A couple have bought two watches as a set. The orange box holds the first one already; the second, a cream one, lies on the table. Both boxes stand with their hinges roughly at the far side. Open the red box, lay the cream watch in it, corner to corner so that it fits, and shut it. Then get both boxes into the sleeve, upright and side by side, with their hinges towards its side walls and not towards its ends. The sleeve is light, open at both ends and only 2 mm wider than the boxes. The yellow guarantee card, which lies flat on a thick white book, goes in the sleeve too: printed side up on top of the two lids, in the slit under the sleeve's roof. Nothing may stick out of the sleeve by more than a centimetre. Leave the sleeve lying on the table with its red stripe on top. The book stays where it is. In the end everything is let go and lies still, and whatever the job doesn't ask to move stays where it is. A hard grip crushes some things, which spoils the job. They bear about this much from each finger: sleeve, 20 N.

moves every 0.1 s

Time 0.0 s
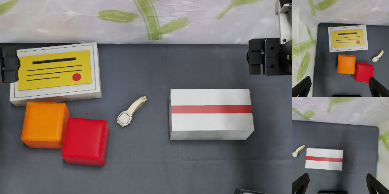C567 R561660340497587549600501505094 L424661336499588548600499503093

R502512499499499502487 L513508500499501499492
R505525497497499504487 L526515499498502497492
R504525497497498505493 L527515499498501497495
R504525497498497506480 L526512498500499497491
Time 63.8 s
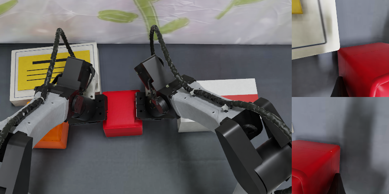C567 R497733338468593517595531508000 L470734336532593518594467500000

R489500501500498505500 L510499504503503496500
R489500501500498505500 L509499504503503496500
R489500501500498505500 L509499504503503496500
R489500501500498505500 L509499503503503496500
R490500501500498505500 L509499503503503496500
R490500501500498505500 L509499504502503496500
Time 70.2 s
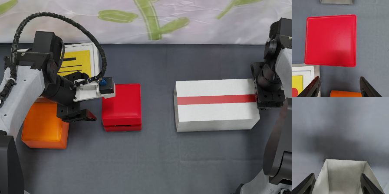C567 R574723345507600505505505400074 L466714334550587501505499400064

R500504482493501499500
R500503483493501499500
R500501486494500499500
R500500490496500499500
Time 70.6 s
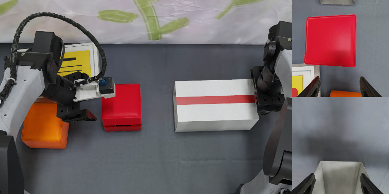C567 R574724341508600501504500400074 L466714334550587501505499400065

R500499494
R500499497
hold
hold
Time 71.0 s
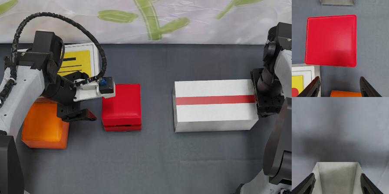C567 R574724340508600498504498400074 L466714334550587502505499400065

R499499501
R499499502
R499499501
R500499501
R500499501
hold
R500499502
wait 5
L500499504
L499498507500501500500
L498498508
L498498506499502500500
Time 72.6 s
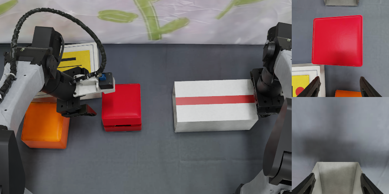C567 R574724340508600498504498400074 L466714337550587503504501400065

L498499504
L498498503498503500500
L498499501
L499499498
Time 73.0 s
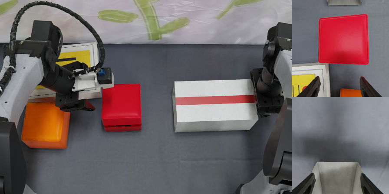C567 R573724340508600498504498400074 L465713340550587502502501400065

L500500495
L500501494
L500501494
L500500495
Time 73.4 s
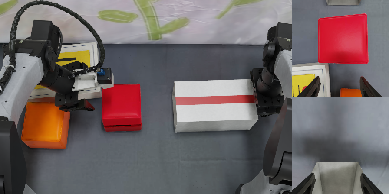C567 R573724340508600499504498400074 L465713340550587502502501400065

L500501495
L500500497
L500500498
hold
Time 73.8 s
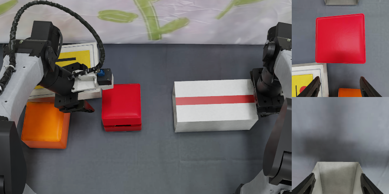C567 R573724340508600499504498400074 L465713339550587500502499400065

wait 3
L513501498
L526503497
L533507496
L534511495
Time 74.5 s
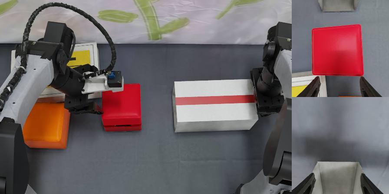C567 R573723340508600499504499400074 L471714338550587498499499400065

L521514499501496501500
L511515503502496501500
L505515505502496501500
L502517505502497501500
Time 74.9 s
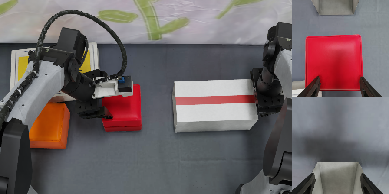C567 R573723340508600499504499400074 L476718336551586498500498400065

L502514504501498501500
L501511503
L500509503
L500509503
L499501503
L497493502
L489489503
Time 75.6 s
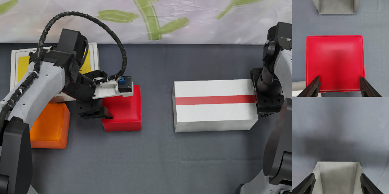C567 R573723340508600499504499400074 L477718336551586498501498400065

L484486503
L482485504
L483488501502500501500
L486490499
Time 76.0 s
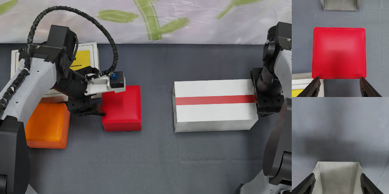C567 R573723340508600499504499400074 L472716338550586499503497400065

L487491499
L488490500
L489490500
L490490501503501501500
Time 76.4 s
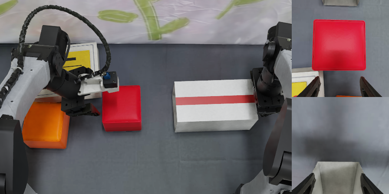C567 R573723340508600499504499400074 L468716338550586499503497400065

L490490501
L492490500
L495490501
L497491500
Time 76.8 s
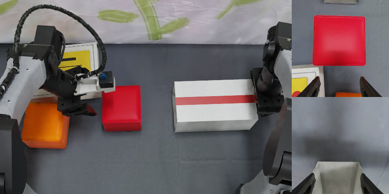C567 R573723340508600499504499400074 L466716338550587499503497400065

L498491500
L498491501
L498491501
L498492501
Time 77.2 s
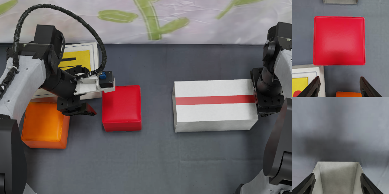C567 R573723340508600499504499400074 L466715338550587499503498400065

L498493500
L499496500
hold
hold
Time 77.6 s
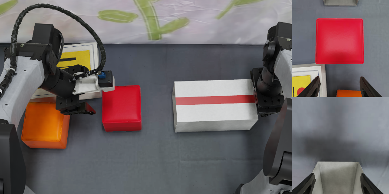C567 R573723340508600499504499400074 L466714338550587501502499400065

hold
hold
hold
L499513501
L499525501500501500500
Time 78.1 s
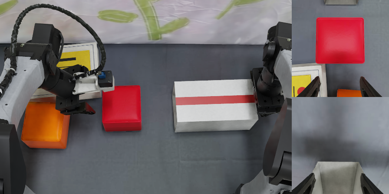C567 R573723340508600499504499400075 L466714338550587501502500400065

L503533501
L506539500498502500500
L515533501
L522526502
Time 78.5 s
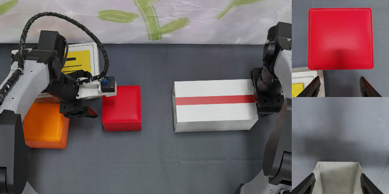C567 R573723340508600499504499400075 L466721338549587500501500400065

L528521500
L528520500
L522519498497498499500
L520519497497497499500
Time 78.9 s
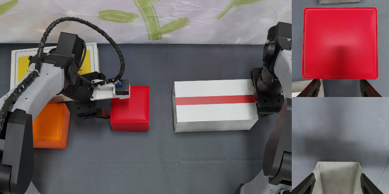C567 R573723340508600499504499400075 L474725339548588501499502400065

L518517497497497499500
L518517497497498498500
L514515497497499498500
L512515496496498498500
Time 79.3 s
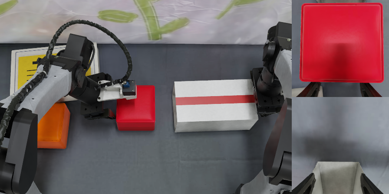C567 R573723340508600499504499400075 L478726339548588502500502400065

L513514495496499498500
L515515495496499498500
L515515495496499498500
L515515495496499498500
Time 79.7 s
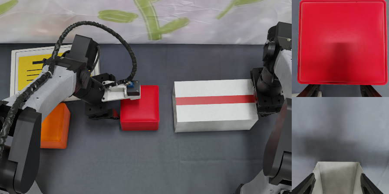C567 R573723340508600499504499400075 L480727339548588502500501400065

L512514495497499498500
L510513495497499498500
L508512494497500498500
L506511494497500499500
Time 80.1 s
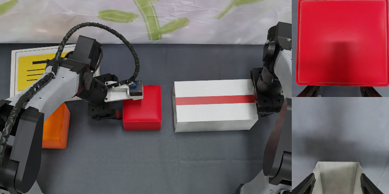C567 R573723340508600499504499400075 L482728339548588502501502400065

L506511494497500499500
L506511494497500499500
L505510495497500499500
L503506496497500498500
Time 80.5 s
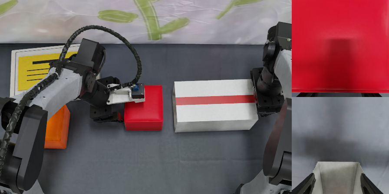C567 R573723340508600499504499400075 L483731338548588500501500400065

L502501499
hold
hold
hold
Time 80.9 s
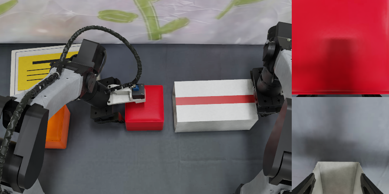C567 R573723340508600499504499400075 L483731338549587499501499400065

hold
hold
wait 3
L504500500
L507501500
